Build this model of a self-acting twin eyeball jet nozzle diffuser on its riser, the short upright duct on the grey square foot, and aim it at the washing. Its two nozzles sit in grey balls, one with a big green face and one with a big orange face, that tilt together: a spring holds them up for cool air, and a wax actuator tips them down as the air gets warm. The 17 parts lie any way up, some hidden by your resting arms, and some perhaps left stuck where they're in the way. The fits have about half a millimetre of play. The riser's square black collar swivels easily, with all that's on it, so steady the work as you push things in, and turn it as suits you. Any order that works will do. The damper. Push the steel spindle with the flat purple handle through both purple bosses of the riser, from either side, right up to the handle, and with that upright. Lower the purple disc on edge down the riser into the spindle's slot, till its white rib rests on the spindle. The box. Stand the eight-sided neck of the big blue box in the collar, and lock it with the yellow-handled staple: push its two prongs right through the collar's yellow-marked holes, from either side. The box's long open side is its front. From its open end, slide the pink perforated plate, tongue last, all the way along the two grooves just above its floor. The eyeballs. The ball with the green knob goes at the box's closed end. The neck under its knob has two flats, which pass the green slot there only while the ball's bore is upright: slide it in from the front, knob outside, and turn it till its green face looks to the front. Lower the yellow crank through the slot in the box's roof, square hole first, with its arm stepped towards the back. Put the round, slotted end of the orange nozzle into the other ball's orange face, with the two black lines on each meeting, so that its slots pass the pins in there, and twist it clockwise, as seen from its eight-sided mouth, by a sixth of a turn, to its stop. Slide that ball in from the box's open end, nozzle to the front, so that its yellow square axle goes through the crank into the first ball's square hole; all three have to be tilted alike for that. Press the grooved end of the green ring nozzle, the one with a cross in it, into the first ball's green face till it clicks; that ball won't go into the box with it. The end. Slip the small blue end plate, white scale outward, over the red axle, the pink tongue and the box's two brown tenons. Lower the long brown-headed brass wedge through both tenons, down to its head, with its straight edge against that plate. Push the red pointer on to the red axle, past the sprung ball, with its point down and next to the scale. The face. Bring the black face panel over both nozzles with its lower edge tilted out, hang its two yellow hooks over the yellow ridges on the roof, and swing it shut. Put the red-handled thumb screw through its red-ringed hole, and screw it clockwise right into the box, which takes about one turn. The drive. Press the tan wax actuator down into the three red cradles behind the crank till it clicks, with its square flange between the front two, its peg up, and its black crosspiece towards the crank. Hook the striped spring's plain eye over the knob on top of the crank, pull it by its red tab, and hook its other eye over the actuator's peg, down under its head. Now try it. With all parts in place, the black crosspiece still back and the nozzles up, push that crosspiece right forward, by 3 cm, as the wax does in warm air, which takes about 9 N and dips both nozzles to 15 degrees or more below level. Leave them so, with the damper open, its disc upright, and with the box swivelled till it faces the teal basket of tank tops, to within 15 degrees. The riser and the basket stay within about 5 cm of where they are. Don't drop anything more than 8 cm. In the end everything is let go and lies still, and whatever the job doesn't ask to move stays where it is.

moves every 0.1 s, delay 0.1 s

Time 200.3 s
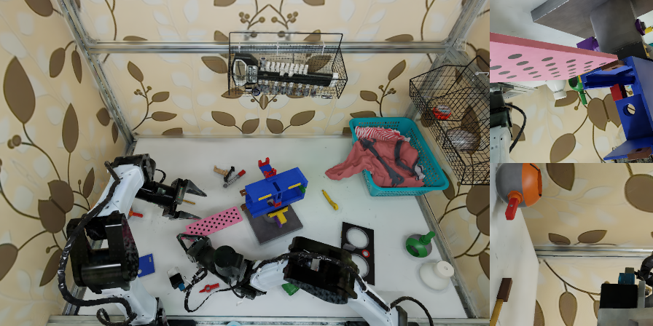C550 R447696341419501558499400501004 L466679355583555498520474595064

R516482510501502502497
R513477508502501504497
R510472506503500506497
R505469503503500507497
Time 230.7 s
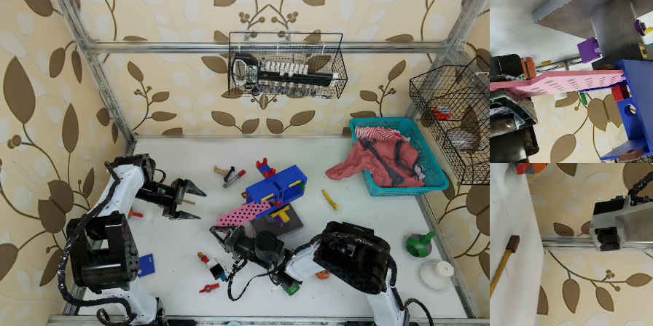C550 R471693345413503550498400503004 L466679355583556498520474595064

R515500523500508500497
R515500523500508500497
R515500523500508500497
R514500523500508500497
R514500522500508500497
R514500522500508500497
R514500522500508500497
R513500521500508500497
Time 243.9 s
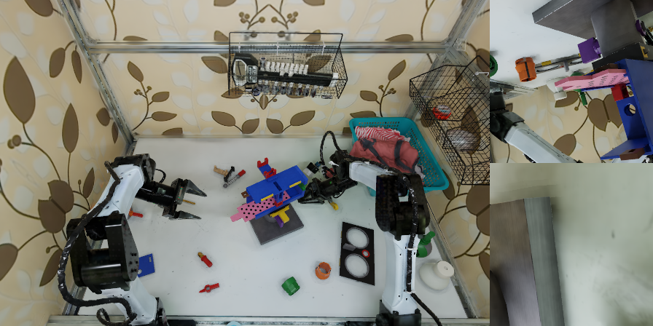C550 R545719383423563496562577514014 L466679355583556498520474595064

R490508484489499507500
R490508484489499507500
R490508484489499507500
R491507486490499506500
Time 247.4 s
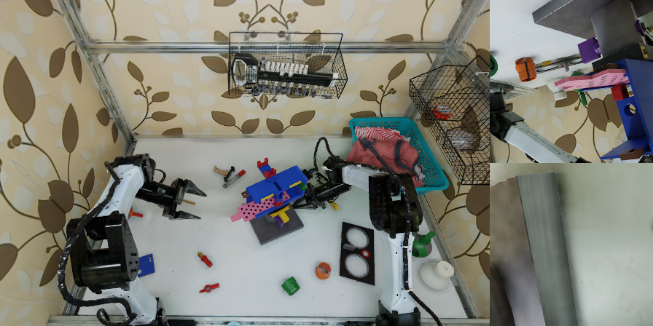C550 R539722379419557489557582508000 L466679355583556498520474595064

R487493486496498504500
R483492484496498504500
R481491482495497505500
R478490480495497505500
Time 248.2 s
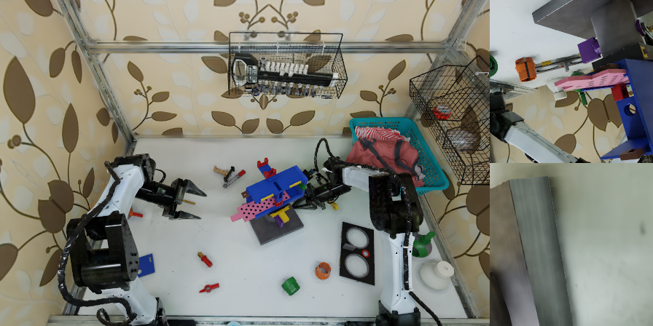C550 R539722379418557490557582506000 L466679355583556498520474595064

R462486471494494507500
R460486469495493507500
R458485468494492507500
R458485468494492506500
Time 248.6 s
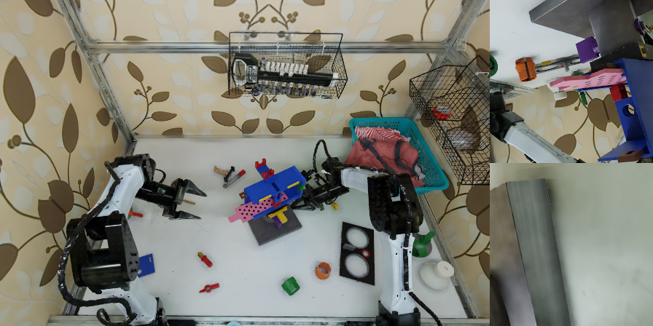C550 R536722378418557491556582506000 L466679355583556498520474595064

R460485468494493506500
R462485468495493506500
R463484468495493506500
R464485470495493506500
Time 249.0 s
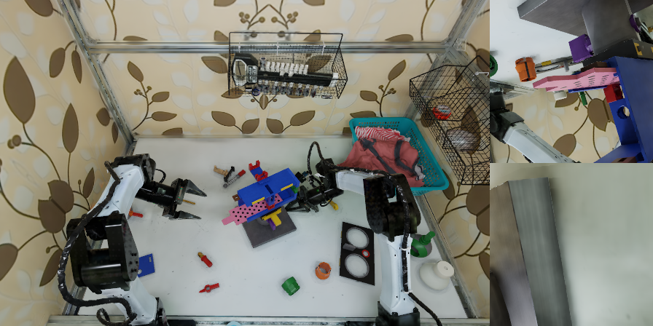C550 R532722377418556490556583507000 L466679355583556498520474595064

R465485470495493506500
R467485471495493506500
R469484471495493506500
R472484472495493505500
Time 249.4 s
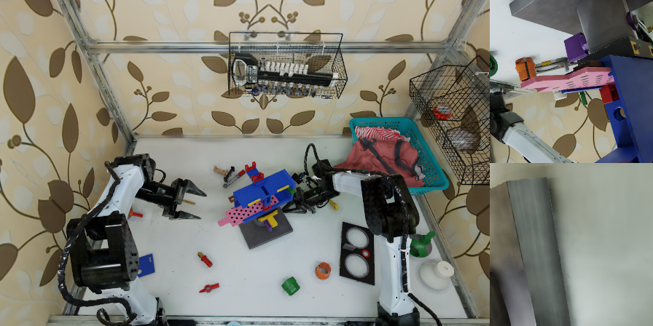C550 R529723376418556489555583506000 L466679355583556498520474595064

R474484473495494505500
R474484473496493505500
R474484473496493505500
R475484473496493505500
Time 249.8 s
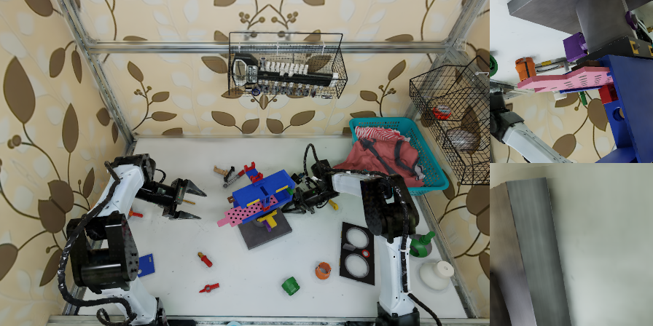C550 R529722375418556489555583506000 L466679355583556498520474595064

R475484473496493505500
R475485473496493505500
R475484473496493505500
R482487480497494504500
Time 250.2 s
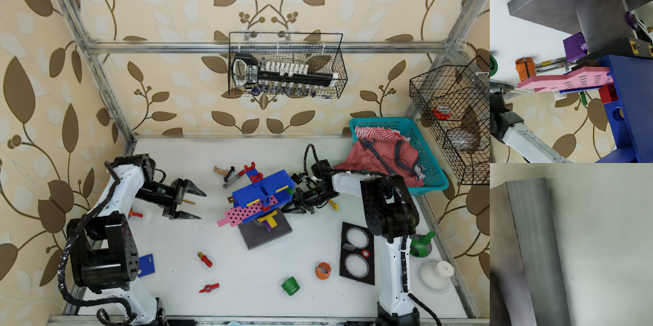C550 R529722375418556489555583506000 L466679355583556498520474595064

R489490486497496503500
R495493491498497502500
R502496497499498501500
R509495503500499500500
R517496508501501500500
R522490509
R525483508
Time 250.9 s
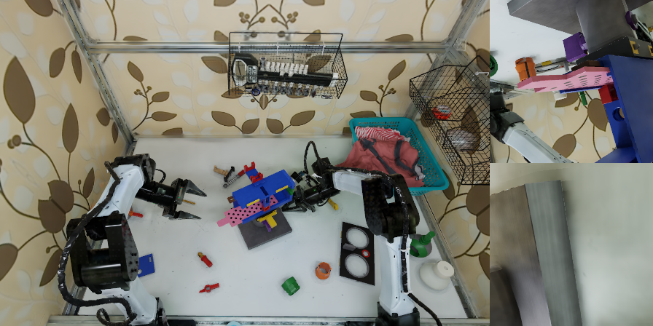C550 R531720377417556490555583507000 L466679355583556498520474595064

R519482504
R512485499
R506492494498498499500
R502495493498498499500
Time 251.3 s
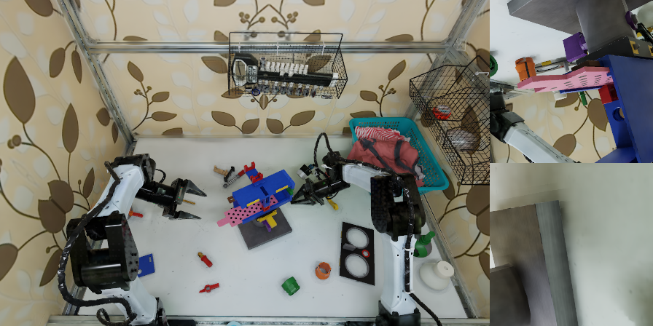C550 R537716381417556492555583506000 L466679355583556498520474595064

R501496495
R501497497
R501497497
R501497498
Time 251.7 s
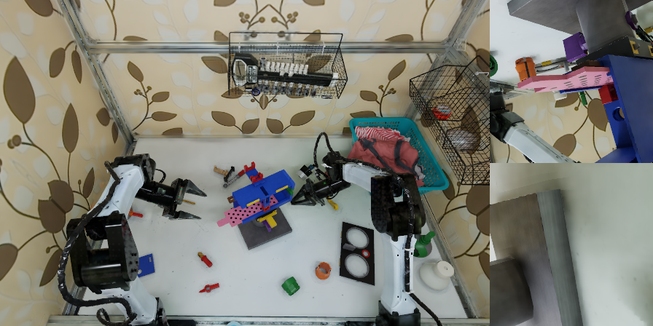C550 R537716379418556490556583505000 L466679355583556498520474595064

R501498499
R501497499
R501497500
R501498501
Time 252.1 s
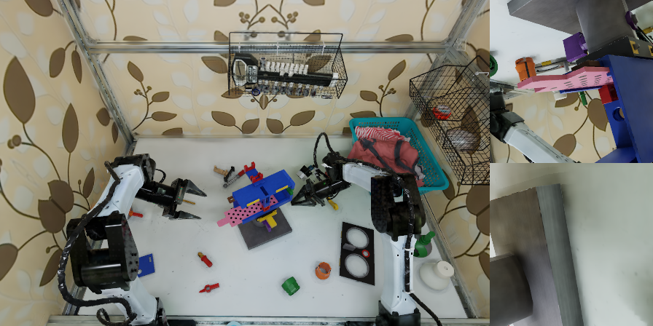C550 R537716379418556489556583505000 L466679355583556498520474595064

R501498501
R501498501
R500498501
R500498501
R501498501
R500498501
R500498501
R500498501
R500498501
R500498501
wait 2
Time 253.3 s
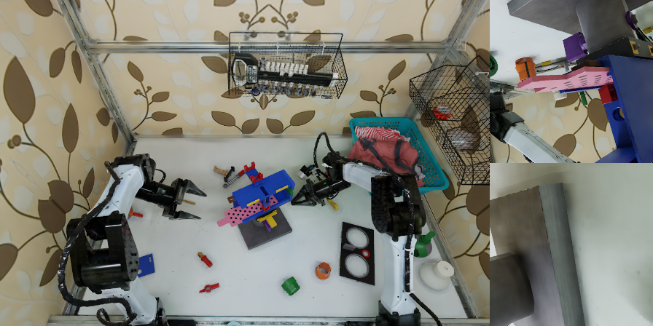C550 R537715379418556489556583506000 L466679355583556498520474595064

hold
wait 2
R517489488506502494500 L505510495496503496500
R533477476512503487500 L510521491492506493500
R546466467517505482500 L515530486489509490500
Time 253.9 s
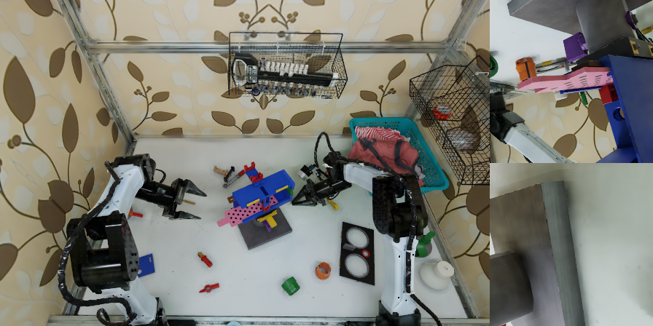C550 R539714377419558491558581507000 L466680355583555497521474594064

R553462470521505479500 L518534483486510487500
R554470469520505477500 L518528483488510487500
R554479467517505475500 L516522485490509487500
R554483464513506474500 L513514488493506489500
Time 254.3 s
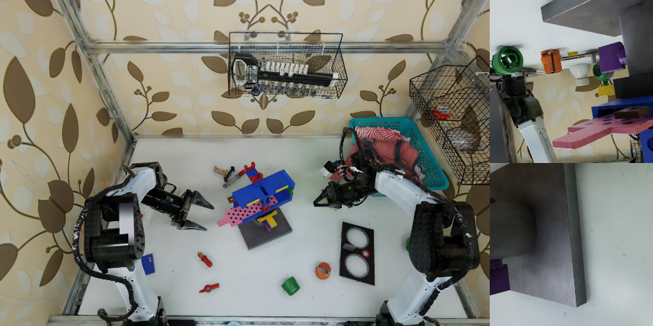C550 R554697367432572512573566520000 L471691351587546481529485595064

R555482463511507473500 L510508489494504491500
R556480462510507473500 L507501492496502493500
R557480461508508472500 L505498494496501495500
R556482460506508472500 L504498495496500496500
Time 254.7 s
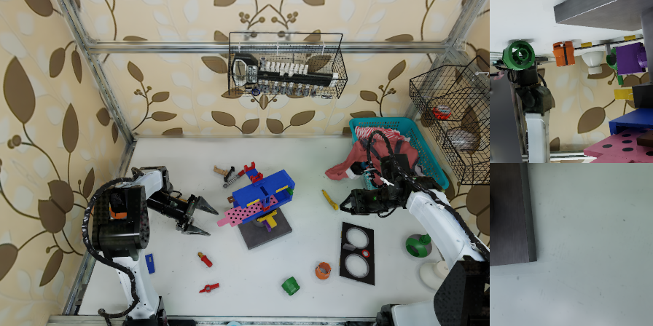C550 R570685356453582533588541523000 L473695350588540476533485593064

R556483459504509471500 L503498495495499497500
R552486461501509473500 L503499496495499498500
R549488464499508475500 L503499495495499498500
R538493474498506481500 L502499496495499498500
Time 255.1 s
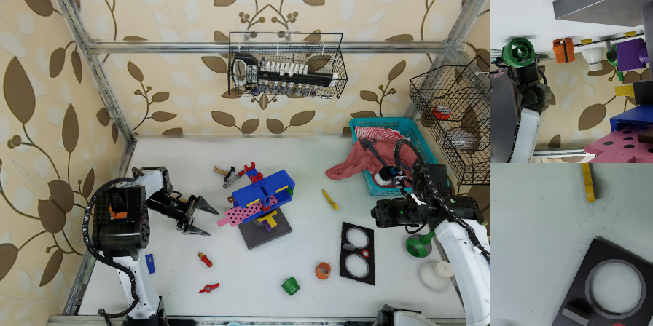C550 R586674345480586547598515515000 L473695349589539475533485593064

R528494483498504485500 L502500497496500499500
R516499492497501491500
R510501498497500494500
R507502502498500497500
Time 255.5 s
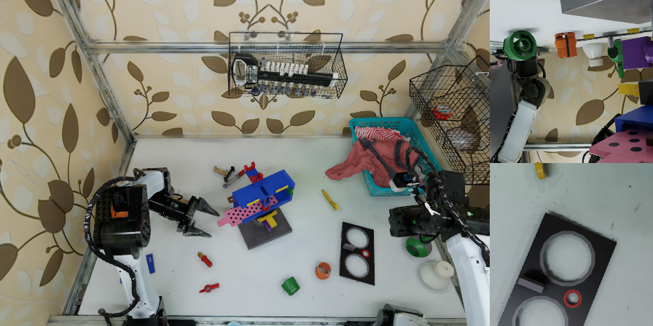C550 R594672339493588548599502511000 L474695348589537474532488594064

R505502503
R504502504
R504502504
R503502504
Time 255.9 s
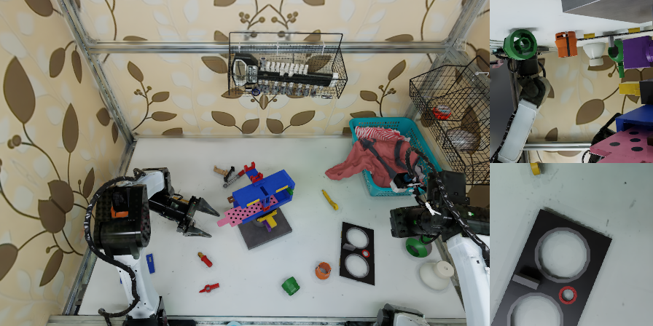C550 R594672338495588547599500511000 L474695348589536474532488594064

R502501503
R501500502
R501499502
hold
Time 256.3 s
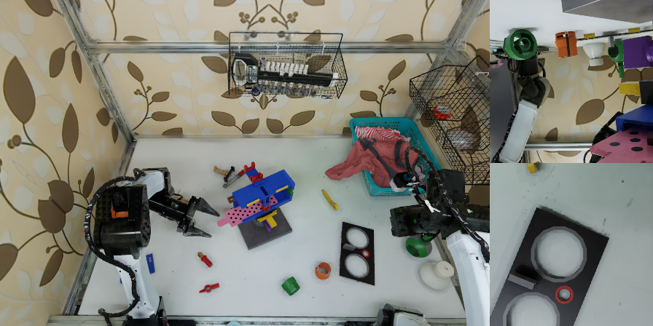C550 R595672339495589546599500511000 L474695348589536474532488594064

L499499501501500500460
L499499501501500500460
L499499501501500500460
L499500501500500500475
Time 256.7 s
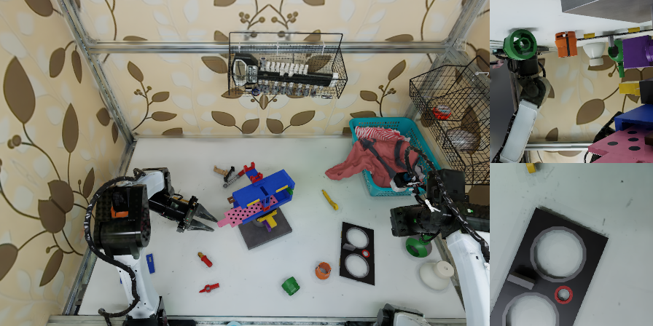C550 R595672339495589546599500511000 L474694348589536474532488594012

L499500500500500500488
hold
hold
hold
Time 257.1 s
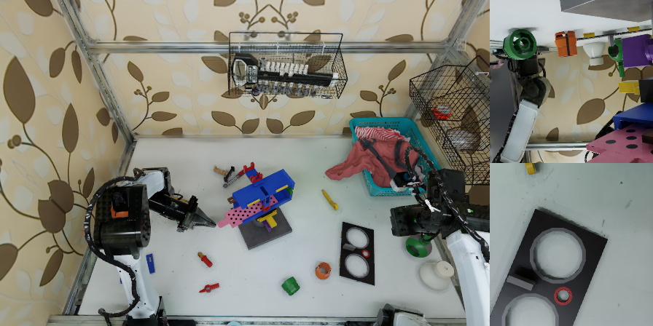C550 R595672339495589546599500511000 L474694348589536474532488594000

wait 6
L503500501
L506500502500499500500
L507500503
L509500504501498500500
L510499505501497499500
L510498506502496499500
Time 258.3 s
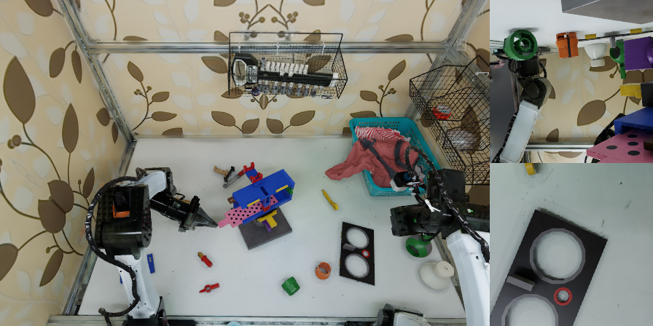C550 R595672339495589546599500511000 L475695348589537473533489594000

L510498506502497499500
L510496506502497499500
L510495506503498498500
L510494506503498498500
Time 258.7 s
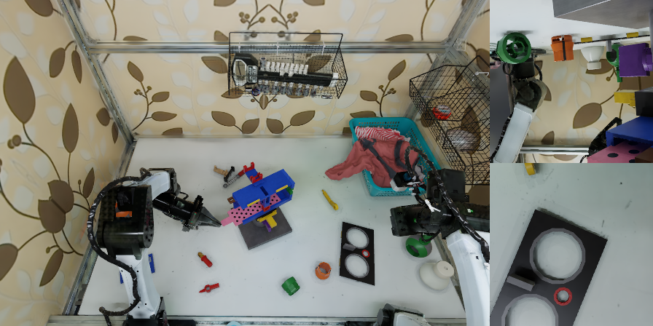C550 R595672339495589546599500511000 L478696349589537474532490594000

L510493507503498498500
L510493508504498498500
L510493509504498498500
L510493510504498498500
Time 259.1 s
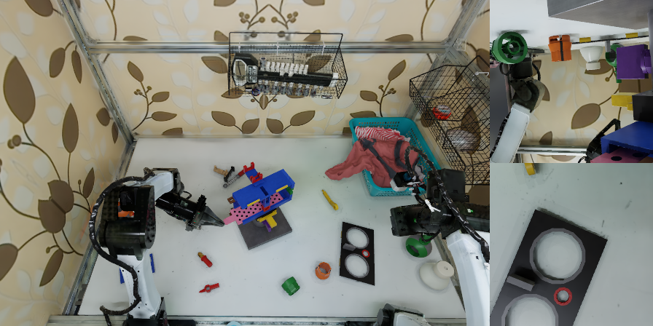C550 R595672339495589546599500511000 L480696350589537473532491594000

L510492510504498498500
L510492510505498498500
L510492511505498498500
L510492510505498497500
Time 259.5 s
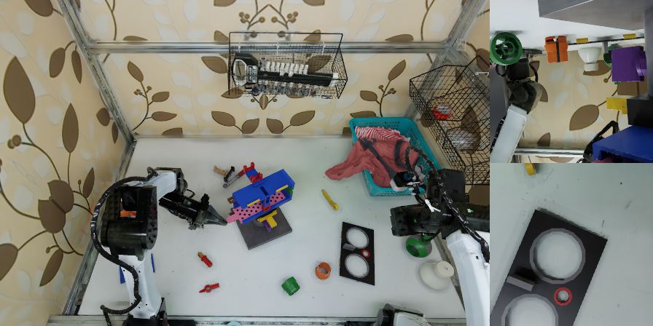C550 R595672339495589546599500511000 L482697351589537473532492594000

L510489511506498496500
L509488512507497495500
L509487512507497494500
L508487511507498494500
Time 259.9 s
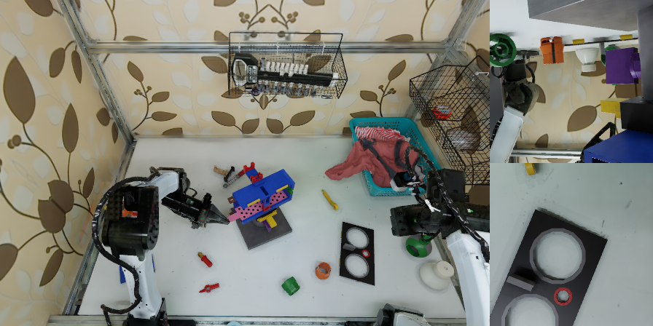C550 R595672339495589546599500511000 L484697352589537474531491595000

L508486510507498494500
L507486510507498494500
L507486510507498494500
L508486510507498494500
L507486509507498494500
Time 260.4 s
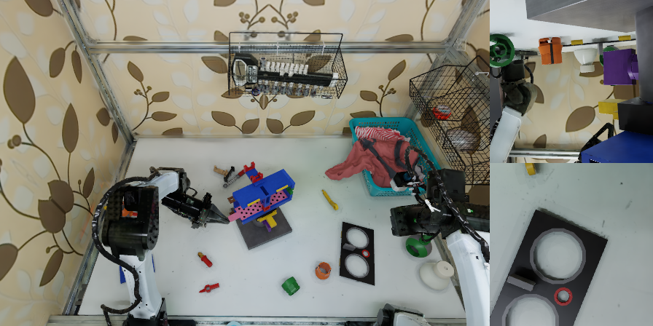C550 R595672339495589546599500511000 L484697352589537474531492595000

L500500500500500500500
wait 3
L501497501501500499500
L502494503503499498500
L502493503503499498500
L504491505504499497500
L505489506506499496500
L505488506506499495500
L507487508507499494500
L509485510508499493500
L509484511508499492500
L509484510508499492500
L509484510508499492500
L509484510508498493500
L509484510508498493500
L509484510508499492500
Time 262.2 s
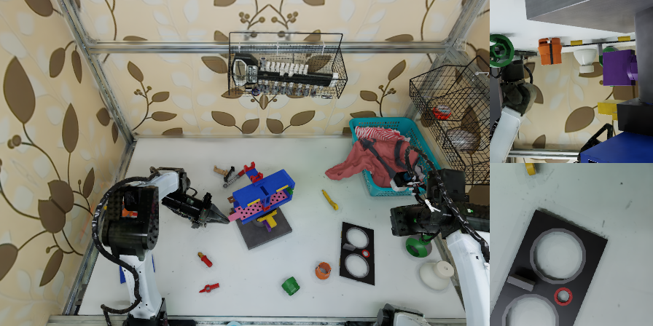C550 R595672339495589546599500511000 L484697352589538474531492595000

L509484510508499492500
L509484510508499492500
L509484510508499492500
L507486508507499494500
L505488506506499495500
L505488506505499496500
L506488506506499495500
L506487507506499495500
L508485509508499493500
L510483511509499492500
L511483511509499491500
L510483511509499491500
L510483511509499491500
L510483511509499491500
L510483511509498491500
L510483511509498491500
L510483511509499491500
L510483511509499491500
L510483511509498491500
L508484509507499493500
L507486507506499494500
L506486507506499494500
L505488506505499495500
L504489505504499496500
L506487507505499495500
L508485508507499493500
L508485509507499493500
L510483510508498492500
L512481512509498490500
L512481513510498490500
L511481512510499490500
L511481512509499490500
L511481512509498490500
L512481512509498490500
L511481512509498490500
L511481512509498490500
L511481512509498490500
L512481512509498490500
L506484508507499493500
L501486504505499495500
L493487502505499496500
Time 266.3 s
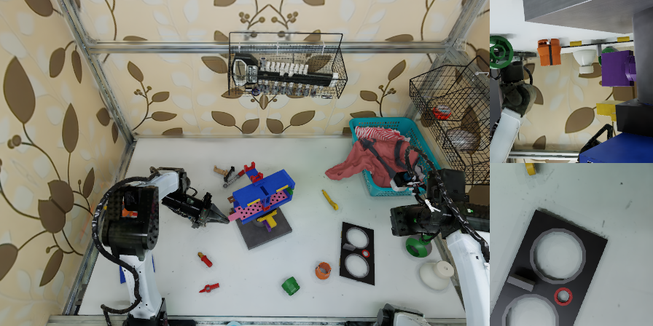C550 R595672339495589546599500511000 L484697352589538474531491595000

L484487499503498497500
L478485498502498497500
L474486497
L479489496
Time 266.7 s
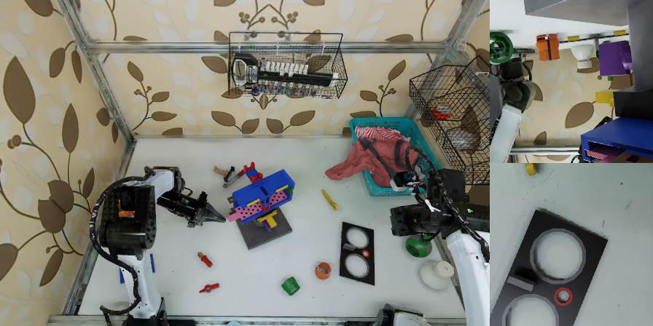C550 R595672339495589546599500511000 L480695353590536477529488595000

L484493494
L491497493
L493500494498502502500
L495502495498502502500
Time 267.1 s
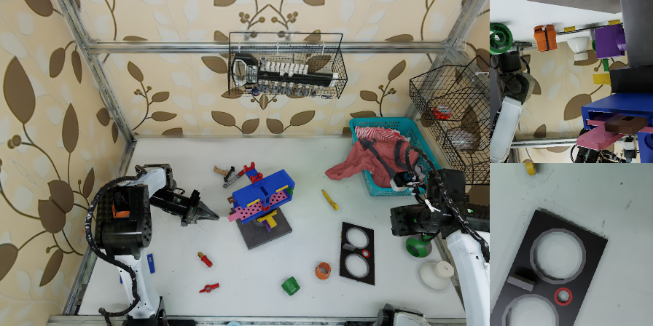C550 R595672339495589546599500511000 L476692353591534478528485595000

L495503496498501502500
L495504496498501502500
L495505496498501503500
L495505496498501503500
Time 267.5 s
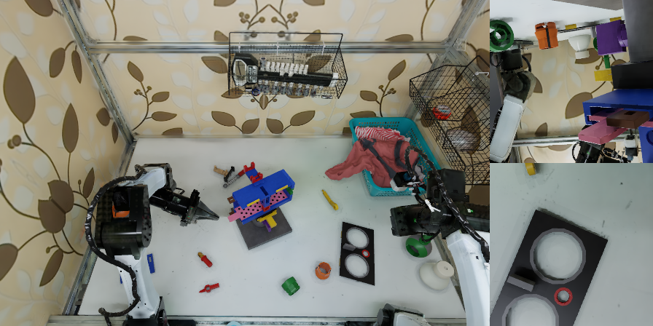C550 R595672339495589546599500511000 L476691353591534478529485595000

L496504497
L498503498
L499502498
hold
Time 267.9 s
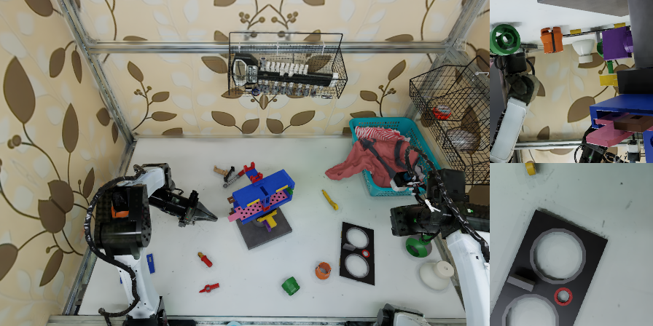C550 R595672339495589546599500511000 L475692352590536477530487595000

hold
hold
L497491494512505501540
L494482489525510502540
L491472484536514504540
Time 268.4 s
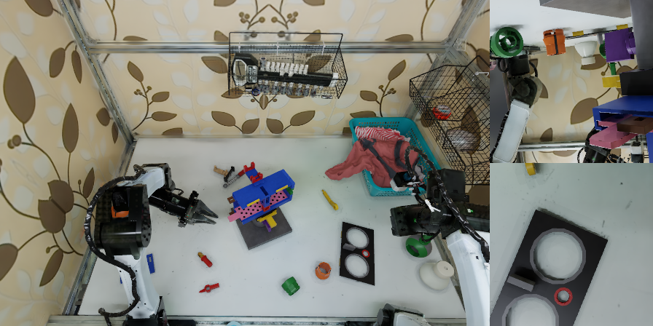C550 R595672339495589546599500511000 L475692351589538476532484593026

L490463481543516505540
L489462480545518506539
L489466480544519507520
L488470481542520508505
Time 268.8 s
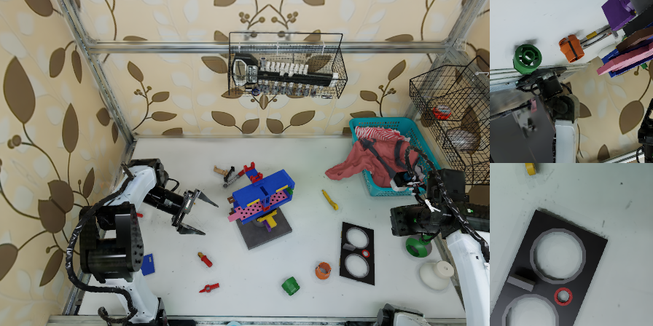C550 R595672339495589546599500511000 L472681346584551481546452575082

L488470482543520509500
L488468483544521510500
L488465485546521510500
L488464487546522511500
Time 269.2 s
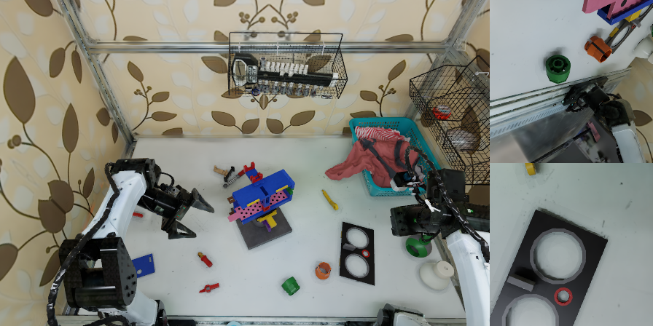C550 R595672339495589546599500511000 L469673340576564488562434542085

L489464487546522512500
L492466491545523514500
L496468495544524515500
L505472505542527516500
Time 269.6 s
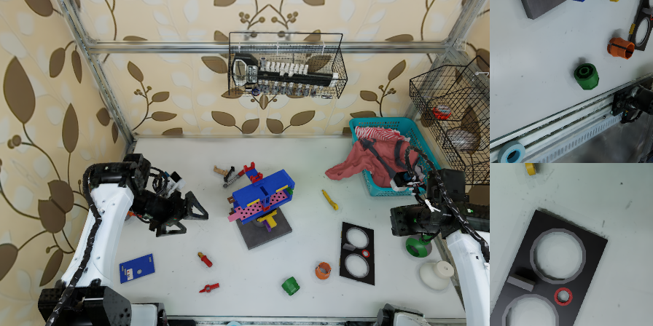C550 R595672339495589546599500511000 L466662335567575501575433501085

L512476514541529517500
L523483528538531517500
L532487542538532517500
L539490553538533516500
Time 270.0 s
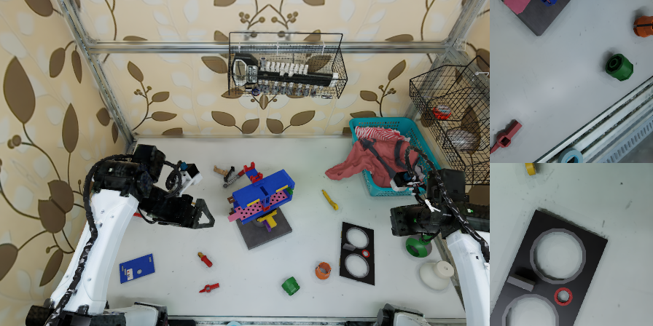C550 R595672339495589546599500511000 L471657334555583505577452458085

L542492559538533514500
L540489557537530511500
L538485554537528508500
L530483544531521505500
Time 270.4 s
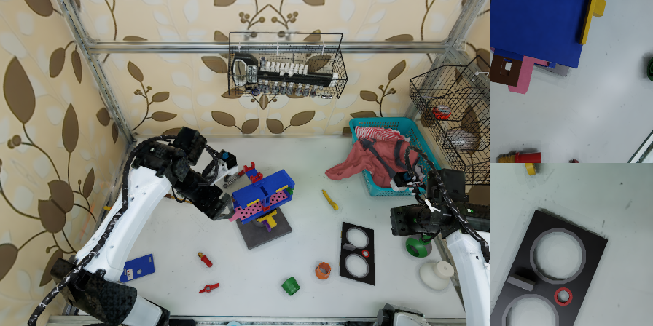C550 R595672339495589546599500511000 L483659346543590508562477425085

L524482536526516502500
L516483527520510499500
L512483520516506497500
L510483516514504496500
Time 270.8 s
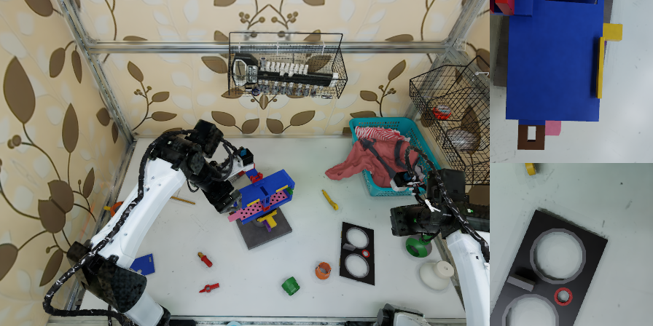C550 R595672339495589546599500511000 L488660353540591515550492414085

L510483515512503496500
L510483514512502495500
L511483513511502495500
L510484512510501495500
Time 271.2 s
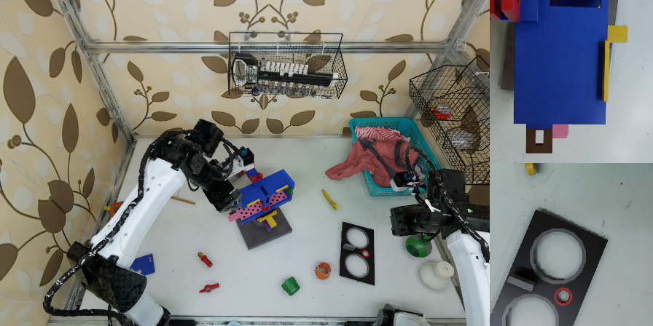C550 R595672339495589546599500511000 L489659354540590518548496413085

L507486509508501496500
L504489507506500497500
L501493503504500498500
L500495500
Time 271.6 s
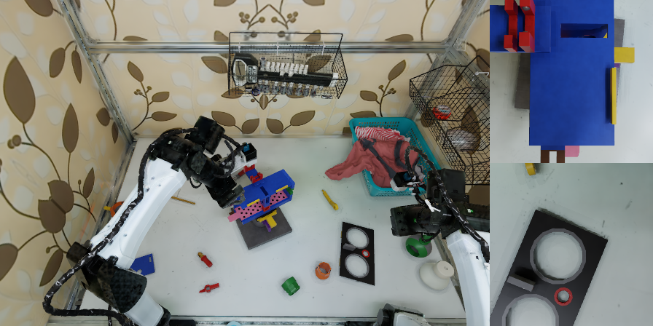C550 R595672339495589546599500511000 L490657357542588522548499412085

L499497499
L499499498
L499502498
L499503499
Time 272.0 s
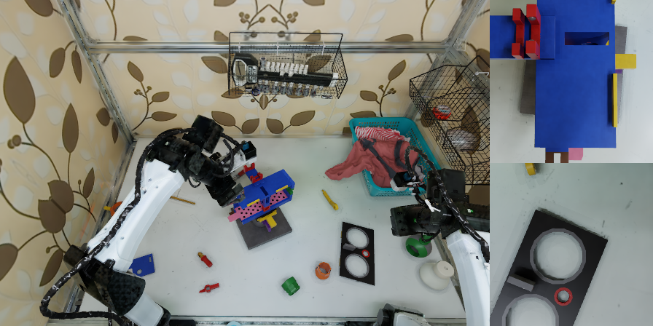C550 R595672339495589546599500511000 L490655357544587525548501412085

L499503499
L500503499
L500503499
L499503499
L500502499
L500502499
L499502499
L500502499
L500502499
L500502499
L506515502
L513528505
L519535509
L522532515
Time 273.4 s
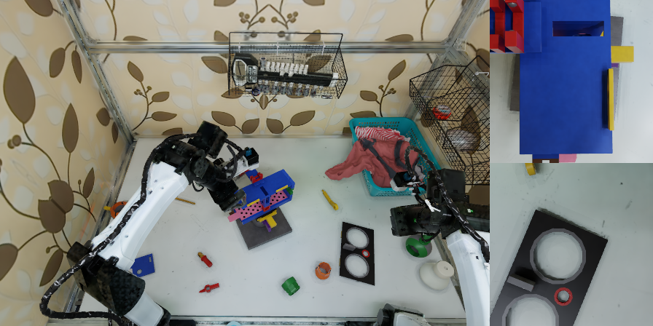C550 R595672339495589546599500511000 L492662356542588521546499411085

L522525519503498497500
L520523520503498497500
L517519519503498498500
L514518516502498498500
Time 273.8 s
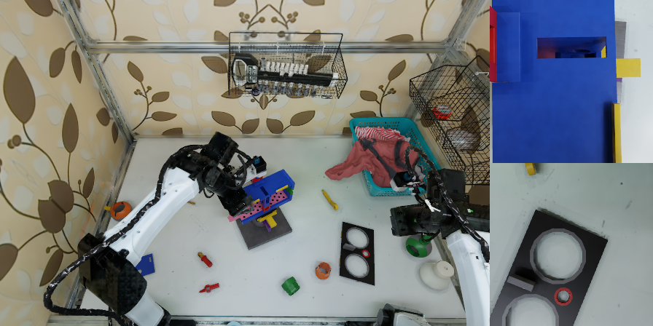C550 R595672339495589546599500511000 L497671358542588521546499411085

L511513513
L509510511
L507507509
L506506508
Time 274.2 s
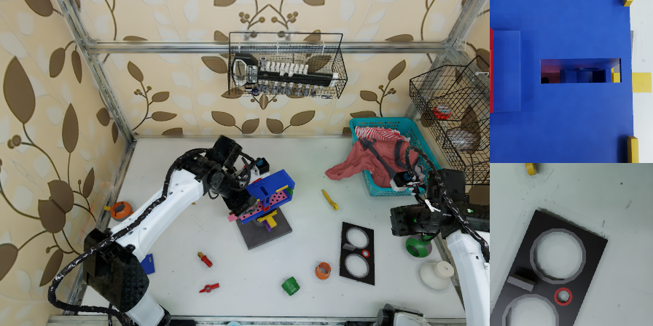C550 R595672339495589546599500511000 L499674360543587523546500411085

L504506507
L504506506
L503506506
L503506506
